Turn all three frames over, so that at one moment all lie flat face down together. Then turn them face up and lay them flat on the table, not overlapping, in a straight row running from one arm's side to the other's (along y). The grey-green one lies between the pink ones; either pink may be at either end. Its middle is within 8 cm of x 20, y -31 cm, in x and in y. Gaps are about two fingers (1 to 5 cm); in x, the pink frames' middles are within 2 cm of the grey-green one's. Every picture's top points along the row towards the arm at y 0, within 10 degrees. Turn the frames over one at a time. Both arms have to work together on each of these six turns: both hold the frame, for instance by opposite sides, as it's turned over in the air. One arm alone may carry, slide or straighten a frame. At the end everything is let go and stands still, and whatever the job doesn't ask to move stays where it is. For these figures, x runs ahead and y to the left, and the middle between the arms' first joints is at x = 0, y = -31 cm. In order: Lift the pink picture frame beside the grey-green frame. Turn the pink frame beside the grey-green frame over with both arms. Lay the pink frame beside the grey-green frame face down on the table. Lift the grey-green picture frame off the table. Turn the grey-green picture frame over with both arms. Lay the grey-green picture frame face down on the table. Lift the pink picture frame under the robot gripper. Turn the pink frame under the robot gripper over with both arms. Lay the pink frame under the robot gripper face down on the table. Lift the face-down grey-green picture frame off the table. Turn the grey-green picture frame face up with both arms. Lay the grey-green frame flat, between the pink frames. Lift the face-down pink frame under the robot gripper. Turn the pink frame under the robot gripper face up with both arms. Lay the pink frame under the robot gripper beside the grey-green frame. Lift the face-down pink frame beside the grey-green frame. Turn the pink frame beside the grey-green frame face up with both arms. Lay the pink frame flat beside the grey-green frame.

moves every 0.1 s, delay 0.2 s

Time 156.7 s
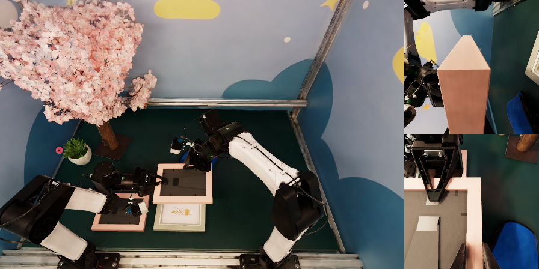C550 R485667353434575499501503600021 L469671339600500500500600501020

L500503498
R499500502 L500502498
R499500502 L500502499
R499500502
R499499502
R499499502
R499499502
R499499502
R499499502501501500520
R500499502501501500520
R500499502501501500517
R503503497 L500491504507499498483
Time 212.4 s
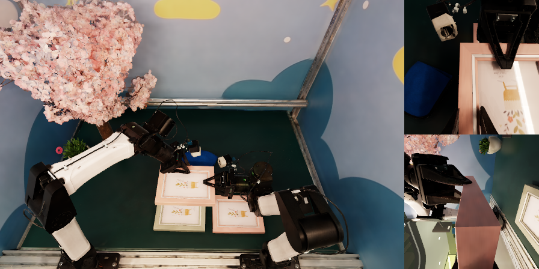C550 R502670338400499502499600499023 L487669350562578495500494400025

R500504503493502499500 L503493503505502497490
R499504504492502499500 L503492504506503496490
R499504504492502499500 L503492504506503496490
R510504504492505499537 L491487503506504496490
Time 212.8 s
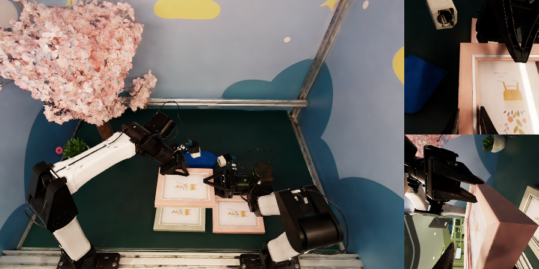C550 R502670337400499500499600504047 L487670350561579493503489401025

R521504503493509499537 L478482502505504497490
R526503502495510500520 L463484498504503497490
R526501499497509500500 L456488492503503498490
R522501498497507500500 L456493486502504498490
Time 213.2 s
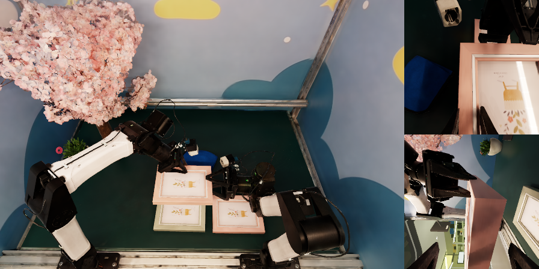C550 R505670338400499505499600500083 L484669352562578495502493400025

R514500496498504500500 L459502484501505498490
R507501495 L460509484500505498490
R502503496 L461512484500505498490
R501503496497499500500 L462513484500505498490
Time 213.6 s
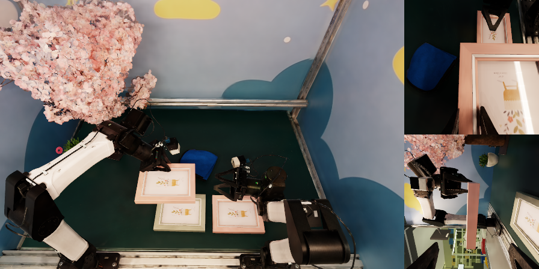C550 R512670339401499514499600501084 L469668352563578498503495400025

R500503496 L463512484501505497490
R501503497 L464512483501505497490
R501503497 L464513483501505497490
R501502498 L465514483501505497490
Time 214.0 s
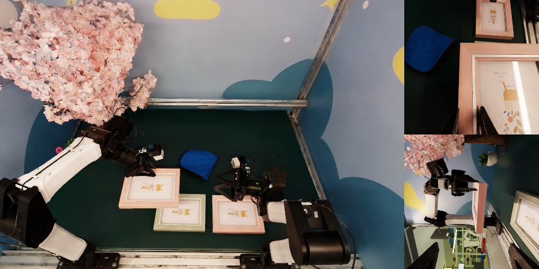C550 R512670338401499513499600500084 L455674350562578499503496400025

R500500499 L466515482500505497490
R500499500 L467517482500505497490
L468519481500505496490
L469519480499505496490
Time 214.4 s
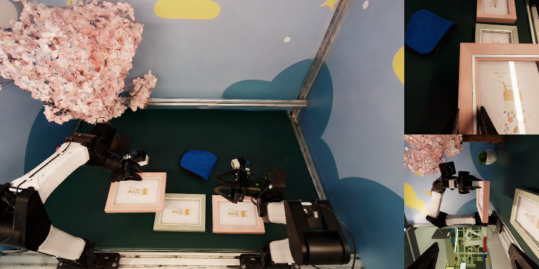C550 R512671338401499513499600498084 L442680350563578501503499400025

L473524481499505496490
L478528482499506496490
L482532482498506496490
L490534486497505496490
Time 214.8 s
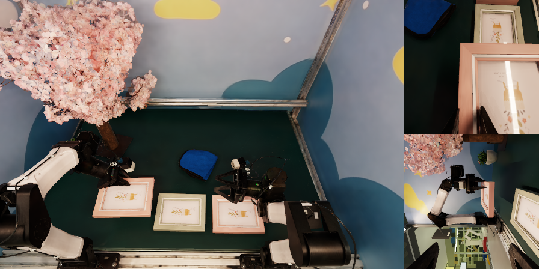C550 R512671338401499513499600498084 L430687348563577503503501400025

L497531489498504496490
L503527491498503496490
L504522492498502496490
L504516493497501496490
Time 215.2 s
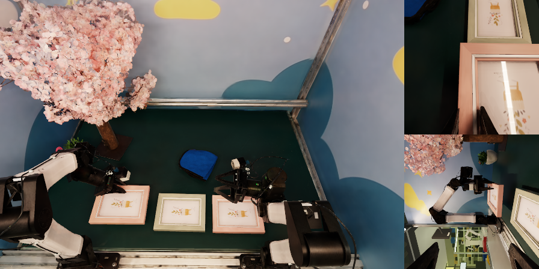C550 R512671338401499513499600498084 L425698345564577501500502400025

L504513492497501497490
L504511491496501497490
L504511489495500496490
L504512488494500496490
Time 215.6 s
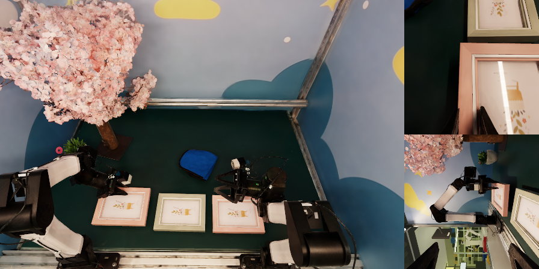C550 R512671338401499513499600498084 L425703346564577503499505400025

L505512488493500496490
L505511488493500496490
L505508488494500496490
L505505487494501497490
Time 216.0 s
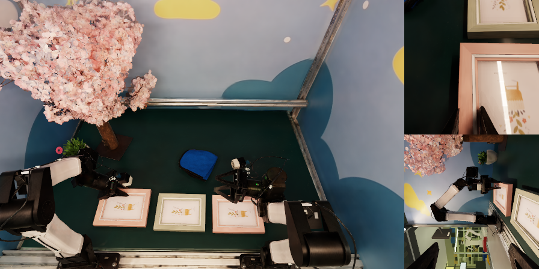C550 R512671338401499513499600498084 L425706347564577503499505400025

L505503487494501496490
L505502487493501496490
L505502486493500496490
L505502486493500497490
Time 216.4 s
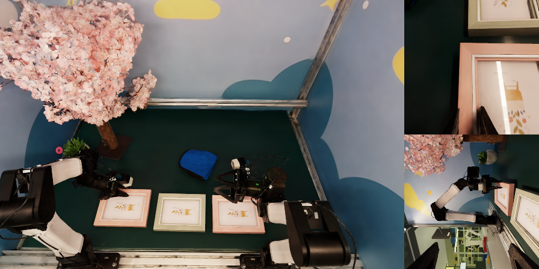C550 R512671338401499513499600498084 L425707347564577503498506400025

L504501487493500497490
L503500489494500498490
L503500492496500498490
L501499496
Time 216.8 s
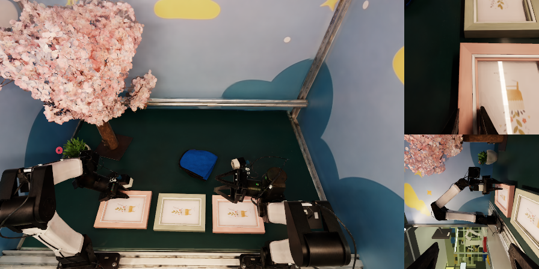C550 R512671338401499513499600498084 L426708345565576501498502400025

L501500498
hold
hold
hold
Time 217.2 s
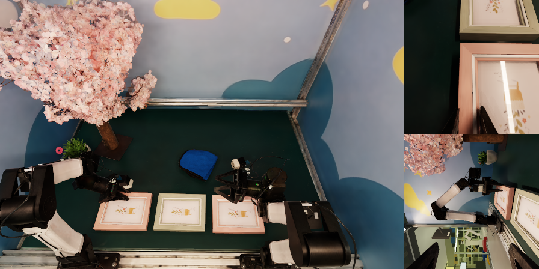C550 R512671338401499513499600498084 L426708343566575499498500400025

L499502502
L498504504
L498505504
L498505505
L499508506
L499512506
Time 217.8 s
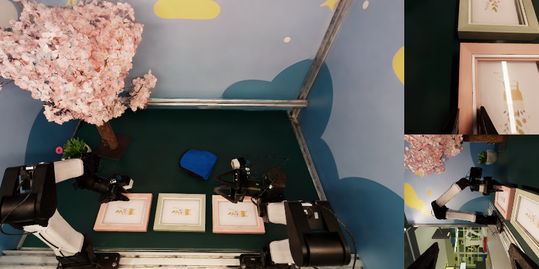C550 R512671338401499513499600498084 L426709343567574497498497400025

L499510505503500501516
L499506505503500501516
L498505504502500502514
L497505505502500502500
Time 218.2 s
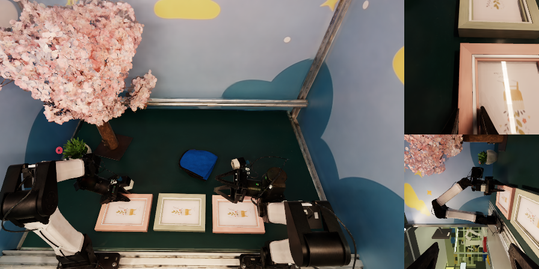C550 R512671338401499513499600498084 L426711343568574497498498400032

L497505505502500503500
L497505504502500503500
L496488504502501503510
L496471503502501503510
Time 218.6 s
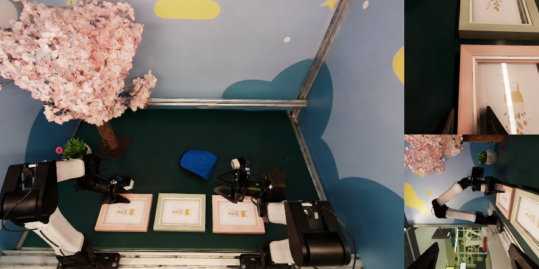C550 R512671338401499513499600498084 L427711344568573498499498400039

L496471502502501503505
L497476501502501503500
L498488497
L498494496
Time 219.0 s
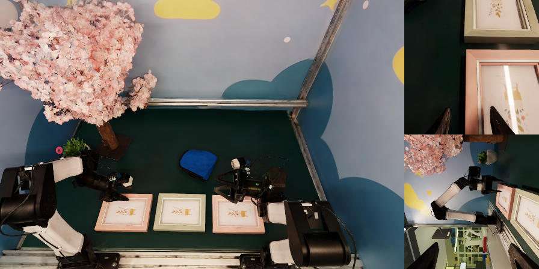C550 R512671338401499513499600498084 L426706345568574500499501400049

L498494498
L498494499
L498494500
L499495501
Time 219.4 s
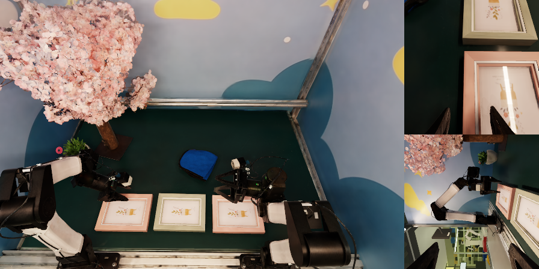C550 R512671338401499513499600498084 L426705344567574498499498400049

L499497501
hold
hold
L496483501500500500508
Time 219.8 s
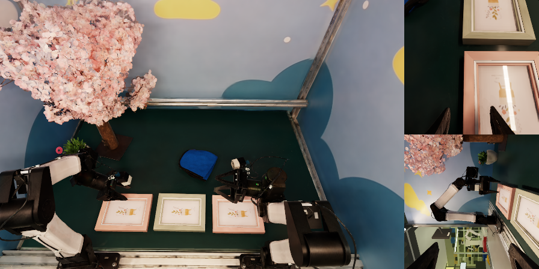C550 R512671338401499513499600498084 L426703344566575498499499400049

L492466501500500499508
L489451501
L487447496
L493466490496500499500
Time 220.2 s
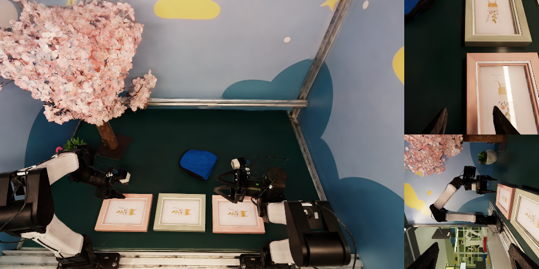C550 R512671338401499513499600498084 L424695347566575501498503400056

L498484487494500499500
L501498487494500499500
L500502492496500499500
L500502496
